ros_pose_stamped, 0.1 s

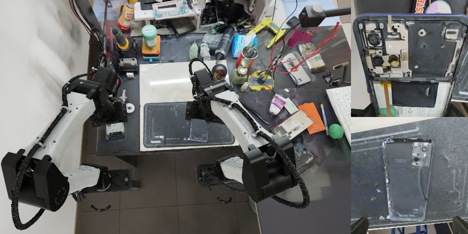R 207 -164 89, 5 0 -100, -17 -99 -1, 94. L 207 169 115, -1 0 -100, 10 -99 0, 74. Camera -44 -47 864, 32 -1 -95, -6 -100 -1
right_pose: {position: {x: 0.2072, y: -0.1644, z: 0.0890}, orientation: {x: -0.996, y: 0.086, z: -0.024, w: 0.004}}
right_gripper: {position: 0.0940}
left_pose: {position: {x: 0.2070, y: 0.1689, z: 0.1147}, orientation: {x: -0.999, y: -0.051, z: 0.004, w: 0.000}}
left_gripper: {position: 0.0744}

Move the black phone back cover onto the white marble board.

right_pose: {position: {x: 0.2053, y: -0.1575, z: 0.0663}, orientation: {x: -0.995, y: 0.099, z: -0.017, w: 0.010}}
left_pose: {position: {x: 0.1973, y: 0.1936, z: 0.1258}, orientation: {x: -1.000, y: -0.011, z: 0.001, w: -0.002}}
left_gripper: {position: 0.0563}
